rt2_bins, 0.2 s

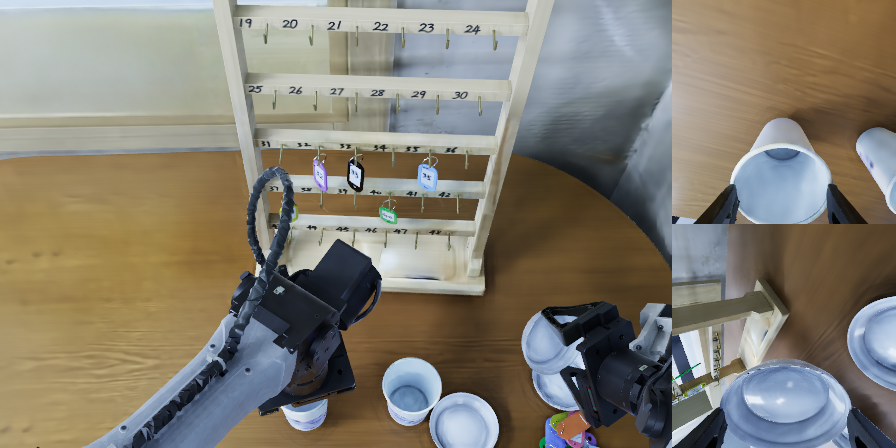R 336 -238 122, 63 43 -64, -55 -34 -76, 80. L 291 52 111, 13 3 -99, 28 -96 1, 59. Camera -2 -2 947, 51 2 -86, 1 -100 -2

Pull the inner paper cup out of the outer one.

0 128 128 128 128 128 128 49 128 129 123 127 129 131 95
